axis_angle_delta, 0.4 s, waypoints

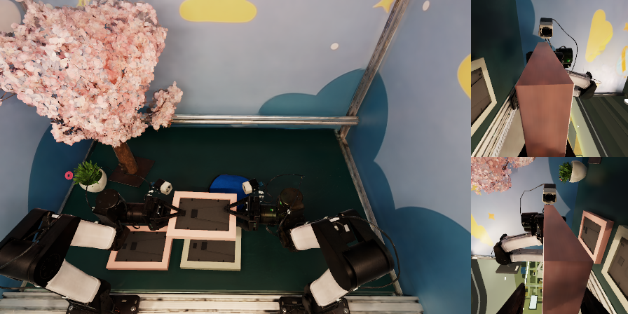R 225 -55 174, 2 100 -1, 4 -1 -100, 55. L 218 92 179, -2 -100 0, -1 0 100, 19. Camera -130 -75 868, 64 0 -77, 1 -100 0

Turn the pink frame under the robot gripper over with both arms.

right position: -0.4 -0.4 0.2; rotation: 0.08 0.99 0.13 3.2; gripper: 5.9
left position: 0.2 -0.1 -0.5; rotation: 0.26 0.93 0.27 1.7; gripper: 0.0
